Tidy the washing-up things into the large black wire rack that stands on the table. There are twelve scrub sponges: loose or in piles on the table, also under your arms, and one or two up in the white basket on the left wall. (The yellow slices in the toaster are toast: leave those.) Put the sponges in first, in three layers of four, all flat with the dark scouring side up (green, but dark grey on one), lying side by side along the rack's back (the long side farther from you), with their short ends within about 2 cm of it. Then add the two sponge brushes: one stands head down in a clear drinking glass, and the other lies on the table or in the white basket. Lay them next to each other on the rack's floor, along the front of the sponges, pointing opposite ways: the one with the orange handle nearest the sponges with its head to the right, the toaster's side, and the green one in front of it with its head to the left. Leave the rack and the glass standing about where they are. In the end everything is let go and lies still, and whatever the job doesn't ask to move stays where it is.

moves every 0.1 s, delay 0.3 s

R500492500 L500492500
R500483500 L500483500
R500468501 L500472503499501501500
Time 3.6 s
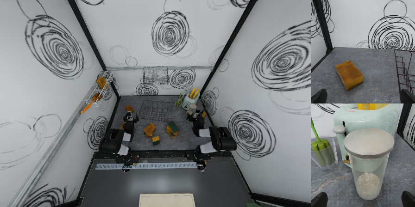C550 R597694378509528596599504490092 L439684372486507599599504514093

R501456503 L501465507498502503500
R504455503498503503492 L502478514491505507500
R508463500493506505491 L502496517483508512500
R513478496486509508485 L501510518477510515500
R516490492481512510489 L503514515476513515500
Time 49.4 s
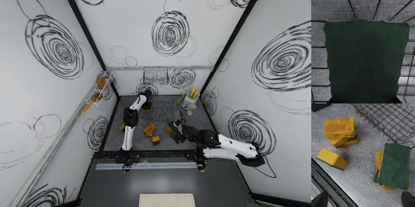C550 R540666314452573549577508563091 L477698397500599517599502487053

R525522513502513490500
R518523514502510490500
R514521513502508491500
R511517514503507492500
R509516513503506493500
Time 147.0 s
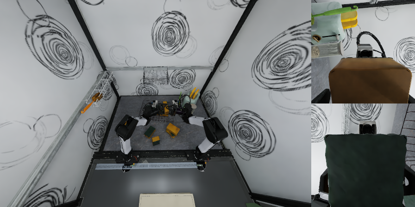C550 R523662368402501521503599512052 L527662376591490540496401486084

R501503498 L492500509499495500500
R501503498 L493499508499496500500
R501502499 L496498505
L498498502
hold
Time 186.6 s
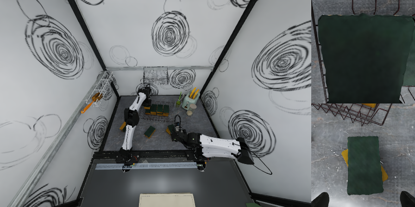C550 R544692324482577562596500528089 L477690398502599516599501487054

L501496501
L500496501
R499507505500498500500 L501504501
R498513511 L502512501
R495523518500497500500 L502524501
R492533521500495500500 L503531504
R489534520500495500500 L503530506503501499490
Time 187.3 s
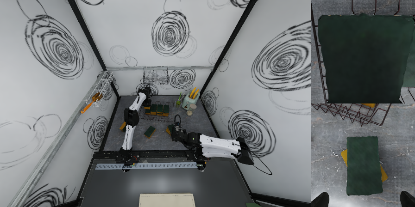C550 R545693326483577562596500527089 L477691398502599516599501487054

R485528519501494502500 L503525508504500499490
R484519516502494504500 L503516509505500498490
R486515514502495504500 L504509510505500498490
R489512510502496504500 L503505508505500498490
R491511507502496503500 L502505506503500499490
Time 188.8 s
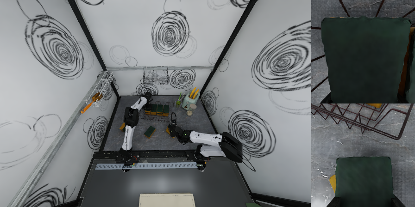C550 R540707338481576562596501529052 L478706399502598518599500486065

R502475495 L489454491499502501500
R500461496 L479459486497503503500
R497454500500499500490 L470473482495504505500
R497456502499500499490 L465483483494505506500
R498465502498501497490 L463488485494504505500
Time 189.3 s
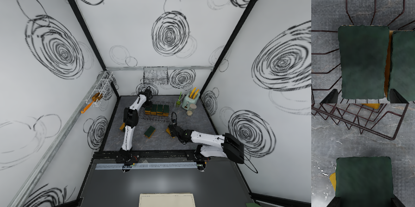C550 R541703338481577561596500529052 L478695399503598520599500486065

R497470507498502497490 L464491485493505505505
R494473512498504496490 L465493484493506506505
R492474515498505497490 L466494483493506506500
R489474519498505498490 L465495482493506506500
R490474522499507498490 L464495481492506506500
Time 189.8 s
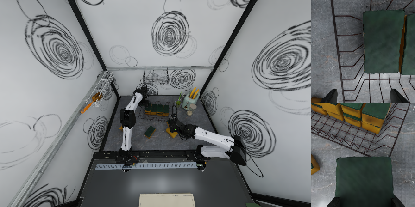C550 R537684341479575563596503529052 L468687395501599516598502482068

R489476523499507498490 L465496481492506506500
R488478525499507498490 L466497480492506506500
R488480528500508498490 L466498478491507506500
R488482529500508498490 L467497478491507505500
R487485531500509498490 L466497478491507505500
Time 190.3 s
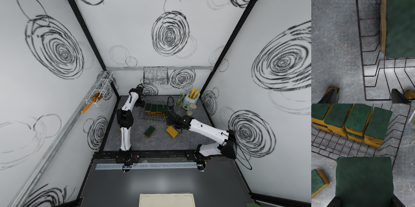C550 R529671351484576563598502522052 L456685390497599510597506476069

R487487533500509498490 L466498476490506504500
R489490533500509498490 L468499475490506504500
R490495534500510498490 L469500474489506504500
R490499536499510498490 L469500472489507504500
R490501534499509498490 L471500473489507503500
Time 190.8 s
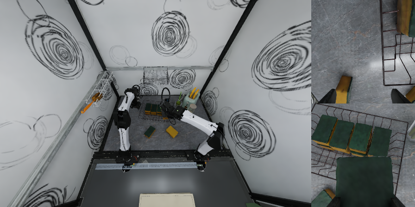C550 R521663364489576564599503513052 L447684385494600504595507471069

R492506535500509498490 L471501471489507503500
R494510536500510498490 L472502470488507502500
R495511535500510498490 L474503470488506502500
R496517537500510498490 L475504469487506501500
R498521534499509497490 L477506468487505501500
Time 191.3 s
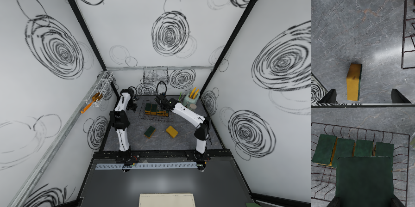C550 R515662380496576565600503502052 L436684377491599495593507465069

R500522532499509497490 L479506468487505500500
R501518522499507497490 L484504475489504500500
R503519515500505497490 L487506480491503500500
R504519509500503498490 L490508483493503500500
R503519509500503498490 L490510484493502500500
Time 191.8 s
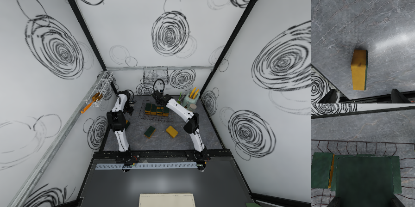C550 R512669395503577564600503491052 L429687368490598484592503461069

R502521510500503498490 L490508489495502500500
R500519510 L490506492497501501500
R499518510 L491506492497501501500
R500518509 L491505492497501501500
R500519509 L491505493497501500500
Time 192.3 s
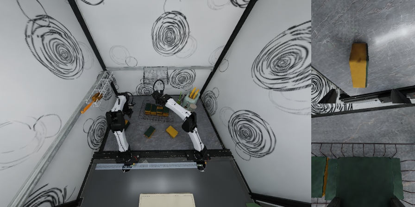C550 R513672397506578563599501489052 L428690365490597480591501459069

R500520508 L491505493496501500500
R500518508 L492504492496501500500
R500516506 L494503493496501500500
R500514504 L495503493496501500500
R499513503 L494501494497501500500
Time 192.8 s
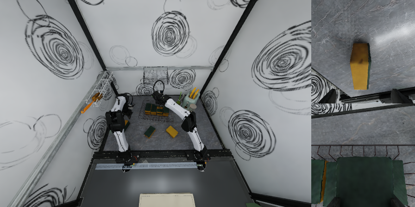C550 R513675399506577563599502488052 L426692364490597479591501459069

R499513503 L494501493497501500500
R500513503 L495501493496501500500
R500512502 L495501494497501501500
R501507501 L498500495
L499500495
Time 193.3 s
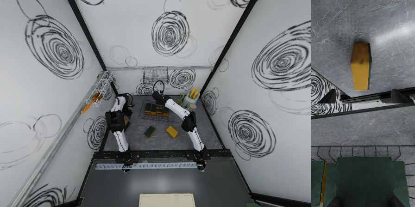C550 R513677400506577564599502488052 L426692364490597479591500459069

R500497501 L500500496
R500497500 L500500497
R500498500 L500500498
R500498500
hold
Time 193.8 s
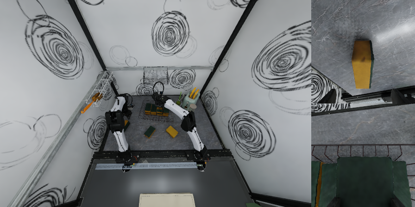C550 R513680400508577563599500487052 L425692363489597477591500458069

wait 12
R501505504 L499508500500499500500
R502513508 L497516499500498500500
R503525511 L496528498
R503538511 L494534501502498500500
R501542507 L495534503504499500500
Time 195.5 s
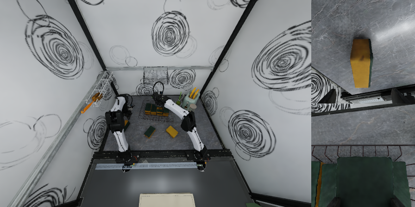C550 R513679401507577564599501488052 L425694361489596474591499458069

R497537505 L495531506506499500500
R495528504 L496525508506500500500
R495525503 L496520509506500500500
R496521502 L497515510506501501500
R496518501 L498513508505501500500
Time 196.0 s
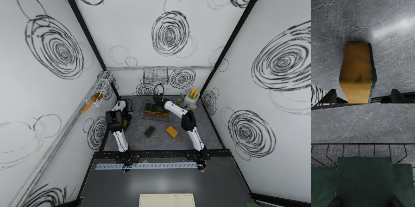C550 R515690403509577563599499487052 L423706357491595471592497460070

R497515501 L498510507504501500500
R498516499 L498507508504501500500
R499515499498500500514 L498505507504501500460
R499514498498500499514 L499504506503501500460
R500512498498500499513 L499503505502500500460
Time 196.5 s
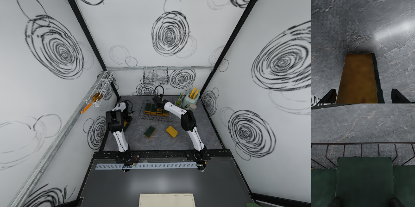C550 R514693404508576565599501487052 L423711357490596474592498460070

R500511498 L499503505502500500469
R500502497 L499502505502500500474
R500493496 L500501506502500500474
R499479494 L500493506502500500474
R499467493 L499485506
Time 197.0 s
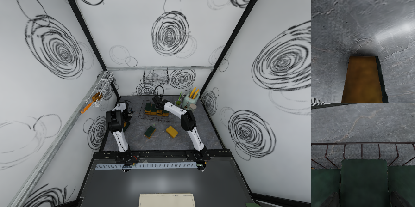C550 R514693404508576565599501487065 L423712357490596474592499460026

R500465488498498501507 L500470506
R502470482497496502507 L500457505
R502478476495494502516 L506450508505498498490
R500473473496492505513 L512449508507496497490
R497471474498492506507 L516457508507496496490
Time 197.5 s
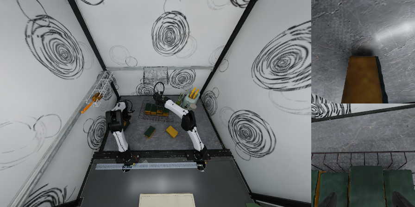C550 R514682405507575566599503487070 L422708358490596475592499460026

R496472471498491507508 L526464511509493492490
R494475469498490508508 L533469516511491489490
R493482473497491507500 L532475516511491489490
R492480473498490509500 L536475520512491488490
R491478471499489510500 L539474522514490486490
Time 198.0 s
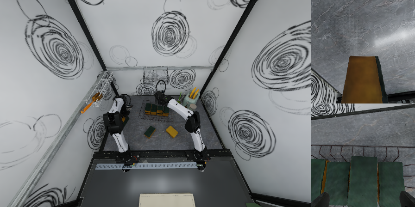C550 R515674398500577564600506493089 L425692362493598484593500464026

R493482473499490508500 L535477521512491487490
R492479472500489509500 L538476523513491485490
R491478472500489511500 L540474527515490484490
R493484474500490509500 L536477525514492485490
R492483472500489510500 L540474526515492484490
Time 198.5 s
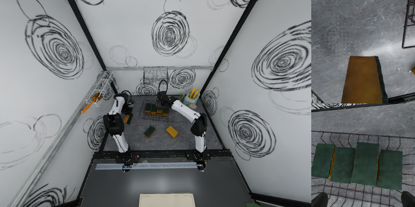C550 R515667388488578562599513503091 L436685367508600495596491474026

R491483471500488510500 L543471528515492482490
R492486473500489509500 L539473527514493483490
R492485472501489510500 L543471527514494481490
R493486470501488510500 L545470527514494479490
R493488473500489509500 L541471525513496481490
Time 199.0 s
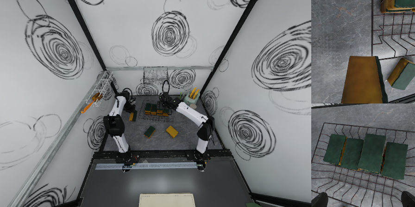C550 R516663379476577559597521512091 L448679372524597506596478482026

R492487472501489510500 L545469524513497479490
R492488471501488510500 L548468524512497478490
R493492473501489509500 L543470522511498480490
R492491473501488510500 L546469520511499478490
R491490473502487511500 L549468519510500475490
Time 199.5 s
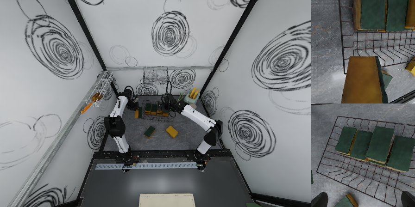C550 R516660370465575556594528521091 L461674377541590515591461486026

R491493476501489509500 L542471517510500478490
R483496488502491508500 L547474513508502477490
R476500500503492508500 L550475511506504475490
R478503502502494506500 L542477510506504479490
R482508502501495504500 L543480508505505478490
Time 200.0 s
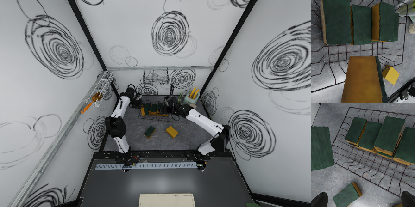C550 R516658363454572553589534530091 L474668380559578521581443486026

R485509501500496503500 L540485507504506478490
R487507500500496503500 L540487505504506479490
R489506498499496503500 L537488504504507481490
R490506497499496502500 L532490505505507483490
R492505496499496502500 L526491505505506485490
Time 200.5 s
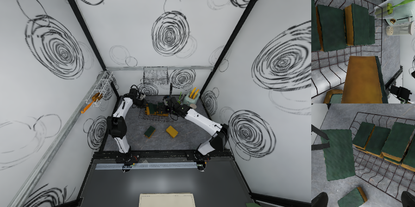C550 R512658365451568554587537533091 L487667381574565518567427485026

R492505496499497502500 L523493504504506487490
R492504496499497502500 L521494504504506489490
R493505496499497501500 L521494504504506490490
R495505497 L520497503503505490490
R498503498 L519500503502505490490
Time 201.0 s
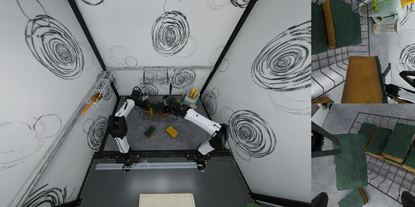C550 R511658365450568553586537534091 L493667380581556515558420483026

L517500503502505491490
L515497505503504492490
L513497505504504494490
L512498505503504495490
L511498504503504495490
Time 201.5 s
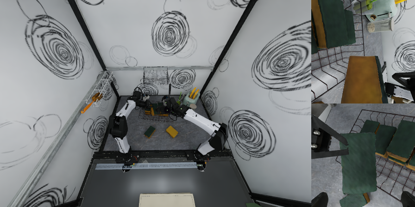C550 R510659364448568551585538535091 L496667380585551513552417482026

L511498504503504495490
L511498504503504495490
L509498504503503496490
L506497504502502497490
L502496503
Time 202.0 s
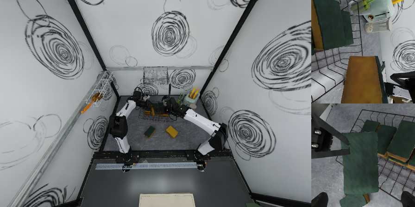C550 R510659364448568551585538535091 L497667380586549512551416481026

L501497502
L500497502
L500497501
L499498501
hold
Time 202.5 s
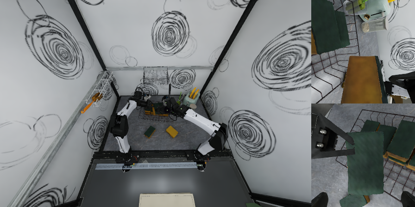C550 R510659364448568551585538535091 L499667380588546511547415478026

hold
hold
hold
hold
hold
R496505504501500500500
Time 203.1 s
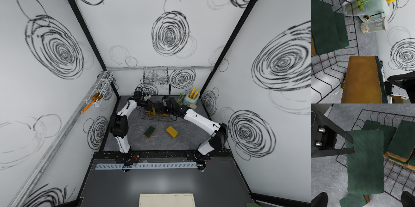C550 R510659364448568551585538535091 L499666381588546511547415477026

R493511509502499499500
R489516514
R486521517
R485520517
R486516516
R488512515
R489509514503500502500
R491504511503500502500
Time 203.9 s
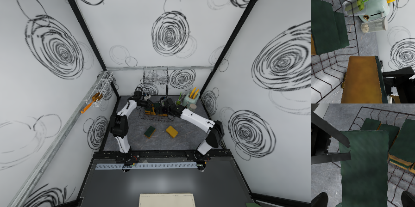C550 R506666368449569551586537537091 L499667381588546511547415478026

R492504510
R493506510
R494507509
R494507509
R493506509
